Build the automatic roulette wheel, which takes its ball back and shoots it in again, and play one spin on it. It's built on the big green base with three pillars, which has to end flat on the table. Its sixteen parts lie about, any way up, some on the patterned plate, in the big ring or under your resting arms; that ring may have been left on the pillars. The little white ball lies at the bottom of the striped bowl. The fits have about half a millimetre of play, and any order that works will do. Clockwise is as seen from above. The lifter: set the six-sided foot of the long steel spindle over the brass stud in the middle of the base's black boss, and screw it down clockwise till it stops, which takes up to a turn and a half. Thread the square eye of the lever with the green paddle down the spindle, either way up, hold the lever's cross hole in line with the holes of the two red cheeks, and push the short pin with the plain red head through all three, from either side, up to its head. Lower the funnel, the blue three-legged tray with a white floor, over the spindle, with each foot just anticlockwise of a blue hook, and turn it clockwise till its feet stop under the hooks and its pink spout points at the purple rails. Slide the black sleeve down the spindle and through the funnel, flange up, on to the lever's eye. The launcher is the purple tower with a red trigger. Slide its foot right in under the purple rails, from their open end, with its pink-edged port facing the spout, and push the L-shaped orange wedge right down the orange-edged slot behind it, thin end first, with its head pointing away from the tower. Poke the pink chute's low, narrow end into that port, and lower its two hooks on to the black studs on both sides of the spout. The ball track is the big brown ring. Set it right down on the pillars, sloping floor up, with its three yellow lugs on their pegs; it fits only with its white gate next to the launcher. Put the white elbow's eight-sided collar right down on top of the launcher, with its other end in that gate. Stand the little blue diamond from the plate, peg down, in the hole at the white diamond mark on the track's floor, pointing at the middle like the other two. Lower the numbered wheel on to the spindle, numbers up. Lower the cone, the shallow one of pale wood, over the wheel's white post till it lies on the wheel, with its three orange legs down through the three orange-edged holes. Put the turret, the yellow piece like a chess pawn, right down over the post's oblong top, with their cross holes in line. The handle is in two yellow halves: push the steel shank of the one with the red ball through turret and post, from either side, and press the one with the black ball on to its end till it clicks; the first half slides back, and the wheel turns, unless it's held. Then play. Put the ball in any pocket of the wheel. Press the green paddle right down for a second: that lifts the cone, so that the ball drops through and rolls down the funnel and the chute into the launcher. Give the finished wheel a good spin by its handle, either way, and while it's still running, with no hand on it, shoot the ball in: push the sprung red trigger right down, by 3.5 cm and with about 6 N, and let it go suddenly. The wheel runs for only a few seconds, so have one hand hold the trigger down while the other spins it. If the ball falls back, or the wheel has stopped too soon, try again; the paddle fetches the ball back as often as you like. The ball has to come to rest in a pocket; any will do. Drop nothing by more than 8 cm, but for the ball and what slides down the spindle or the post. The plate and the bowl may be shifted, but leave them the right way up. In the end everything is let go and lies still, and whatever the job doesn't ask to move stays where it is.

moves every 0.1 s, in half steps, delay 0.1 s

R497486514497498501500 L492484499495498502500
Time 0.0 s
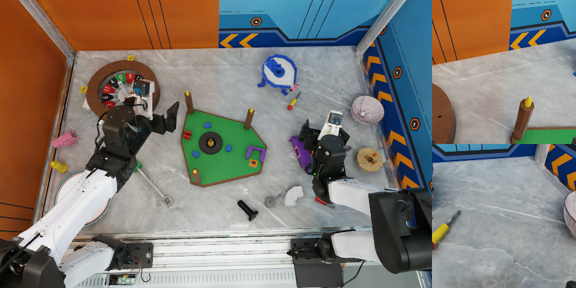C569 R588688340529535589596492473093 L464656344531533589595495468093

R496472528494496500500 L484466498492496504500
R489428553489490502500 L469424485485492507500
R481382576488486504500 L455380473479490510500
R482348561483482506500 L440360442476488513500
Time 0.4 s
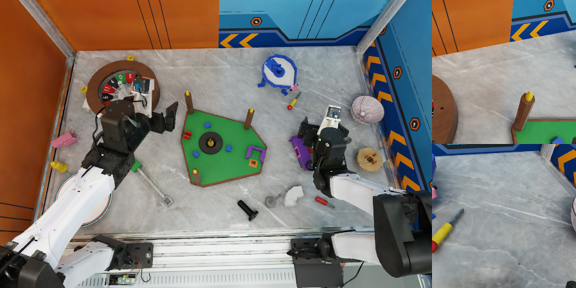C569 R587684345526540588597491475093 L462652344530540587595495470093

R479352533473480505500 L432376413467488516500
R485370484462480505500 L431418381458488517500
R484382451456478505500 L430448364451490518500
R486388416456480505500 L432468348451490518500
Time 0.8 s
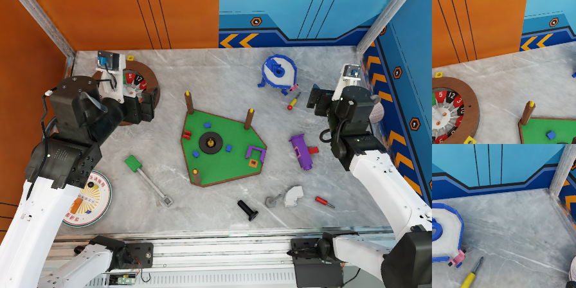C569 R584655354518544588598494483093 L454626334523546586597497476093

R485388395459480506500 L432472337453490517500
R485398371463482508500 L437480334457492514500
R486406357465482509500 L440484333461492513500
R485418341465484509500 L453498361466494511500
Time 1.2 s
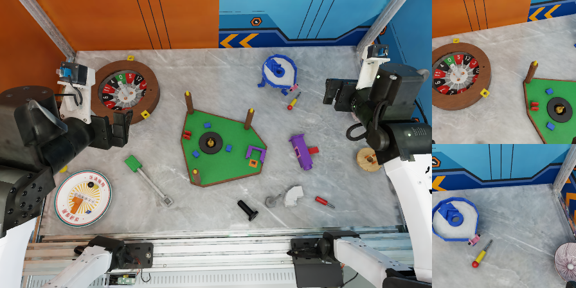C569 R583633342509556583600496492093 L445616313516561578598499480093

R483426332467484509500 L464508389471496509500
R480440327469486510500 L476516432476496506500
R480452327471486509500 L486516463483498505500
R483472355476488508500 L492510482490498503500
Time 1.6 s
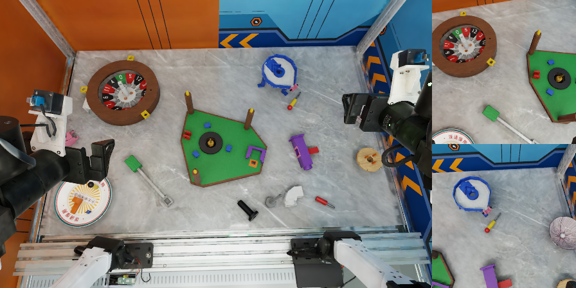C569 R581618320501564577600500498093 L440614297513568572598500482093

R487486384478490507500 L495506492495498502500
R490504428482494504500 L496502494
R493508461487496502500 L495500496
R495506479493496502500 L497498497
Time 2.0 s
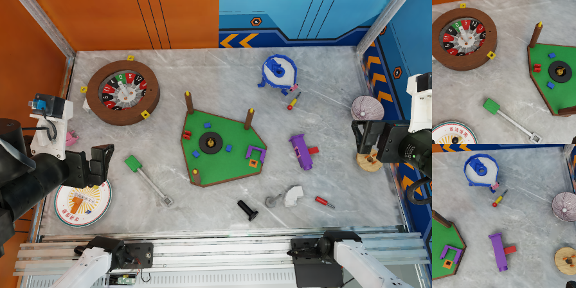C569 R580614304497570571600502501093 L440615295512570570598500483093

R496498488
R496494492
R496492494
R496490494
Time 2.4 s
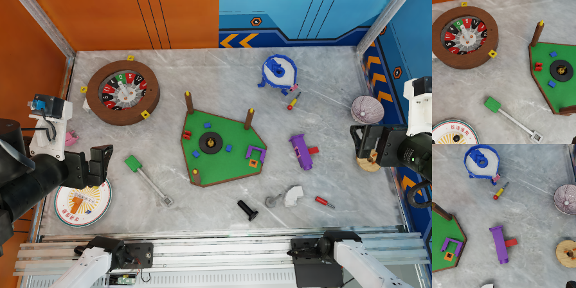C569 R580616303497572569600503502093 L439615295512571570599501483093

R499492497
R499494497
R500498500
hold
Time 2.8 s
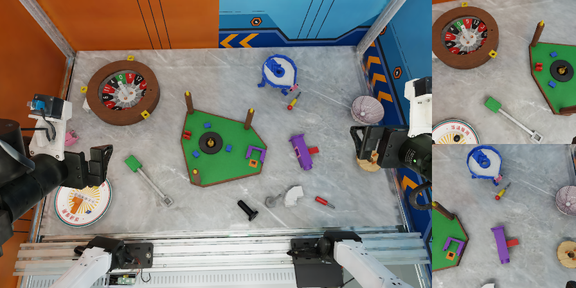C569 R579615302496572570600503503093 L439615295511571570599501483093

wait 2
R501514496496500501500 L497516501494498500500
R501530492489500500500 L494530500489496502500
R500560483480500501500 L490560498478492503500
R499588474471500502500 L485586495467486503500
R500594472470502502500 L483592494465486502500
R500584472471502502500 L481584489469484504500
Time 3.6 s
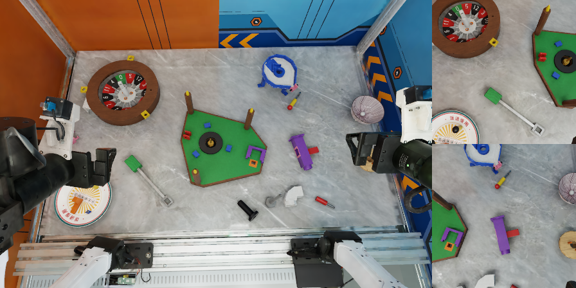C569 R579622300495577564600504503093 L438622295509577563599500486093

R501572475474502501500 L483572488473486503500
R500566477476502502500 L484564486476488502500
R499560478478502503500 L486554486478488503500
R499552480482502502500 L488548487480490501500
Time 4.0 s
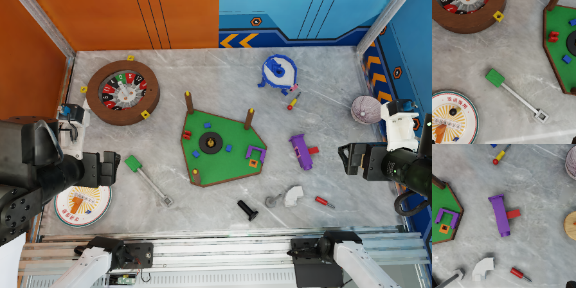C569 R579631296495583555600504502093 L437632294504585553600500491093

R500544483484502503500 L490540488482492502500
R500538483487502502500 L490538488484492503500
R499536485487502502500 L490534488487492502500
R500536483487502502500 L490536486487492502500
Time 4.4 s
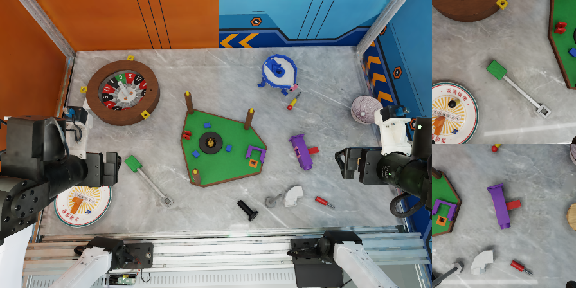C569 R579636295495586551600505502093 L436636294502588548600501494093

R499536485485502501500 L490534486487494502500
R500536483485502501500 L490532486487494502500
R499534485487502502500 L490526488489494502500
R500530487489502502500 L491522488489494500500
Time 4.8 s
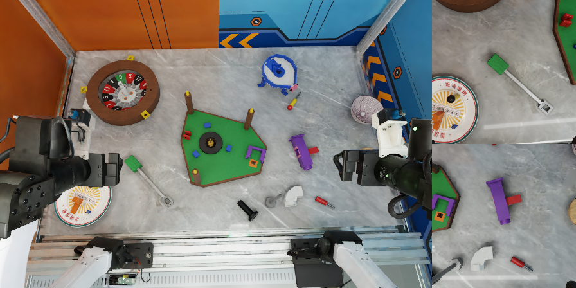C569 R579638294495587549600505502093 L435639294501589545600501495093

R500524487489502502500 L493520489491494501500
R500520489491502501500 L493520489491496501500
R498520489491500501500 L494520487491496501500
R497520490491500501500 L494518487491498501500
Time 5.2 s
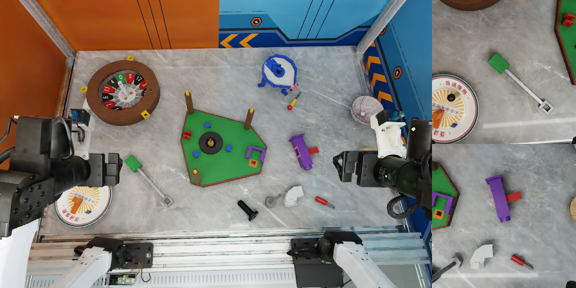C569 R580639293495588548600505501093 L435640294501590544600501496093

R499518491493502502500 L495514490493498502500
R500512494 L496508492
R499506496 L498504495
hold
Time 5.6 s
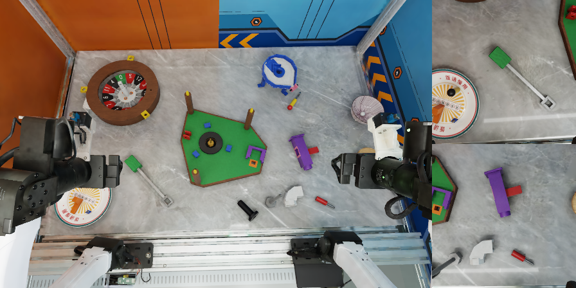C569 R579641292495589545600506501093 L434642292500591541600501497093

hold
hold
hold
hold
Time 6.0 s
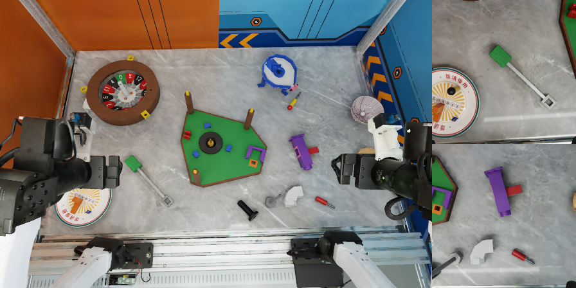C569 R579641292495589545600506500093 L434642292500591541600502497093

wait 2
L517502511500510500500
L533504521500520500500
L570510542501538498460
L599512562501554496460
L625514571504566495461
L642516573507572492481
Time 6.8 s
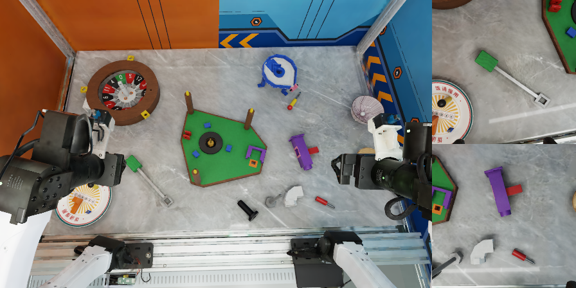C569 R579641292495589545600506500093 L443645296506592538598502480048

L656510563512574490491
L661502550516576487500
L666504535516574485500
L669508528514574484500
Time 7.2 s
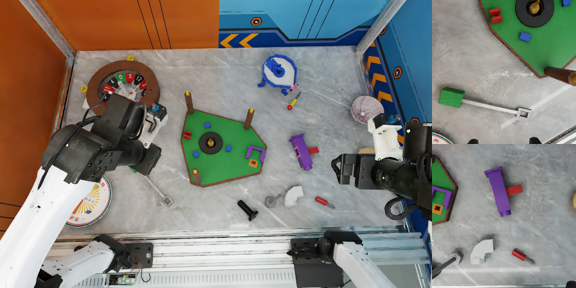C569 R579641292495589545600506500093 L465651303519593531584501445034

L671514509512572483500
L673514499512572483500
L674516485511572483500
L672516473511572481500
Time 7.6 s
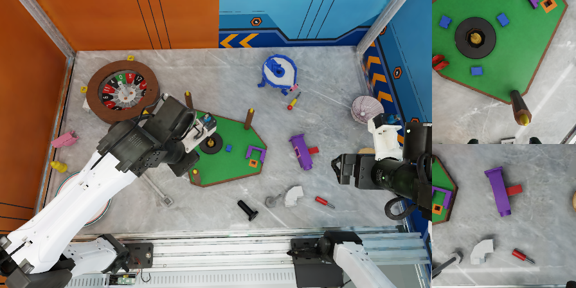C569 R579641292495589545600506500093 L489658303531593522559500419034

L668518459509570480500
L664520447509568480500
L660520435508568477500
L657522425508568477500
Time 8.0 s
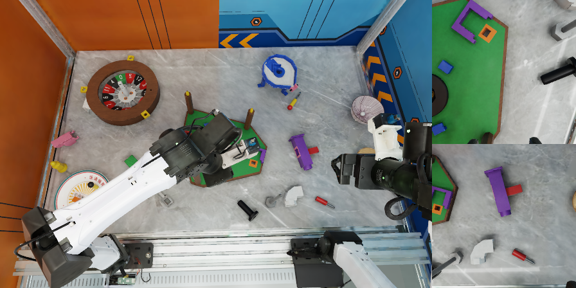C569 R579641292495589545600506500093 L511665295539592511528499404034

L643526424506560477500
L630526428506554479500
L605526451503538480500
L588528468502526482500
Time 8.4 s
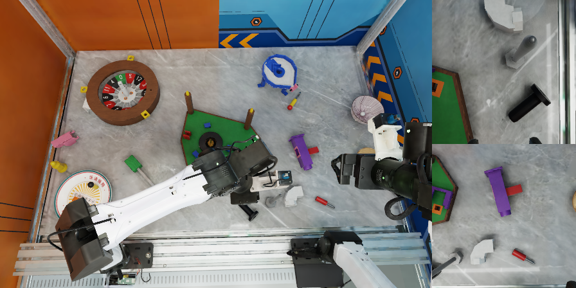C569 R579641292495589545600506500093 L529674282544590500500500400034

L567518486502516484500
L554510492501510485500
L539502491500510487500
L531498490500508489500
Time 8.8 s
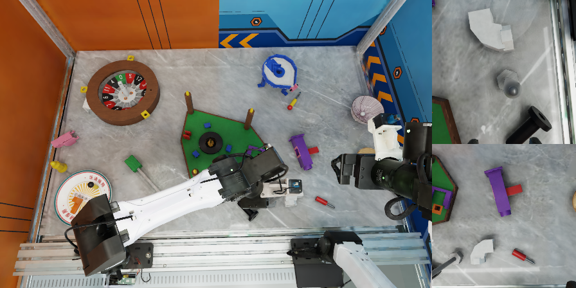C569 R579641292495589545600506500093 L536678281546589498495501400034

L528496489499508491500
L524498487499508491500
L524498487498508493500
L522500487498508493500
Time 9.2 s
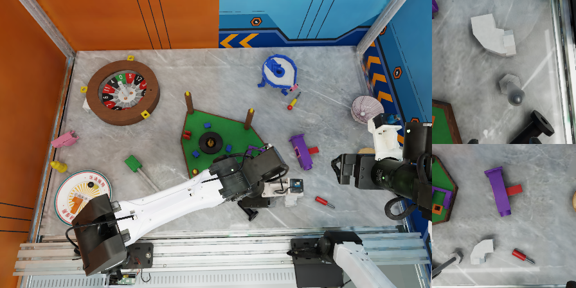C569 R579641292495589545600506500093 L537678281548588499494502400034

L517500487498508495500
L514498492498506495500
L510496497
L506494500
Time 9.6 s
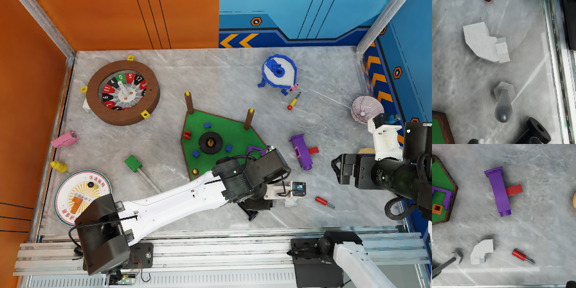C569 R579641292495589545600506500093 L539678280549587496491501400034

L504496501
L501496503
L501496503
L501496503
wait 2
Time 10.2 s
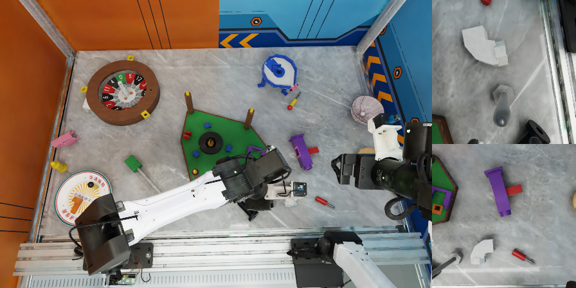C569 R579641292495589545600506500093 L539678279550586496490501400034

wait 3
L502506501
L504510499
L509520499500498500500
L515526501
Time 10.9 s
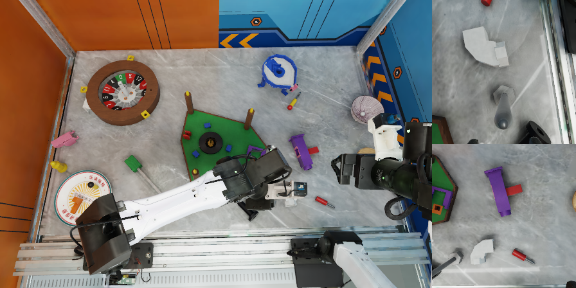C569 R579641292495589545600506500093 L540678280550586496490501400034

L517530500500496500500
L515536501
L513536500497494501500
L508532501499494502500
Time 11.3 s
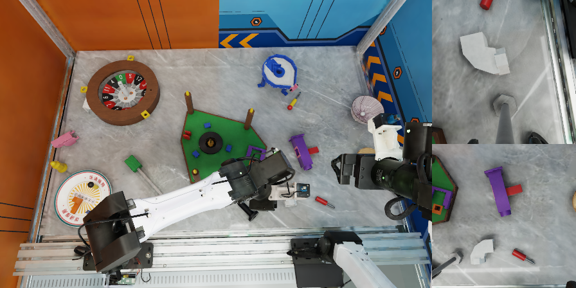C569 R579641292495589545600506500093 L543682280551586495490501401034

L506530500499494502500
L503530499499494502500
L502532501499494502500
L500534500499494504500
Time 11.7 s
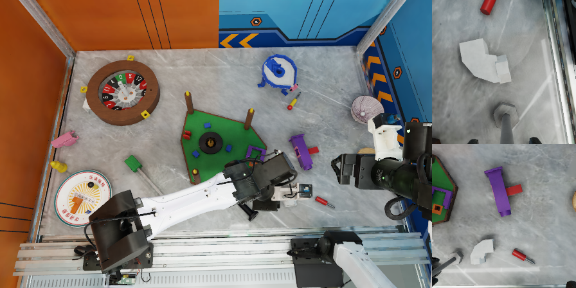C569 R579641292495589545600506500093 L545684280552585496490501400034

L500534500501494504500
L496530499500494506500
L492524499500496506500
L489520502500496506500
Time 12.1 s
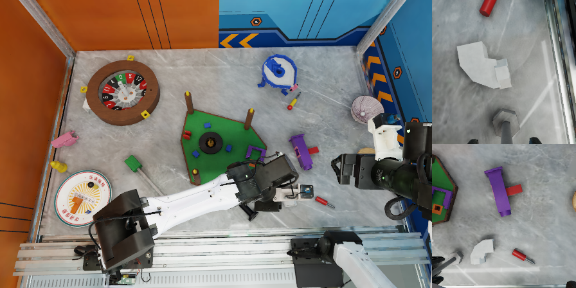C569 R579641292495589545600506500093 L547686279553585496491501400034

L489518502501494504500
L489518502501496504500
L489518502501496504500
L489516502501496504500
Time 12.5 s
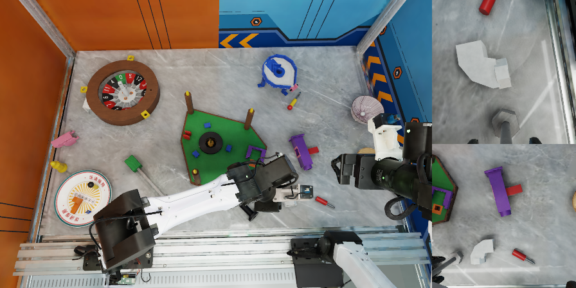C569 R579641292495589545600506500093 L547687279552585496491500400034

L495508502
L497504501
hold
L500500500500500500466
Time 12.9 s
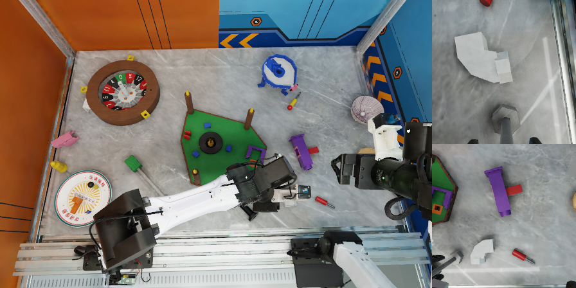C569 R579641292495589545600506500093 L546689280551586497493501400034

L500500500500500500466
L500498500500500500487
L501498498500500500491
L500498500500500500491
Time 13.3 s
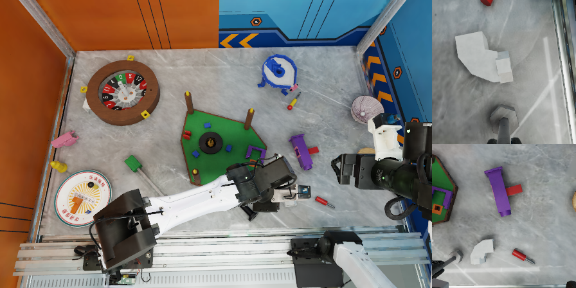C569 R579641292495589545600506500093 L545689280551586497493501400010

L500498500500500500491
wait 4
L500492500
L500484500
L495464507500496500491
L492446516500494500491
R490504505501490503500 L477432545500480500491
R480506508504482506500 L470422572501468496491
R460514517513460516500 L444422612503450497491
